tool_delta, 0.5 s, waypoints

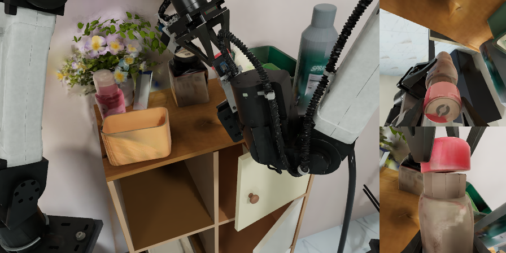R 82 310 505, -7 16 99, 88 -46 13, 47. L 39 237 538, 45 84 -29, 64 -8 76, 45. Camera 428, -4 60 80, 100 6 0

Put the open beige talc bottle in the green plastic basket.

R499497500500499497455 L504500490503500496455
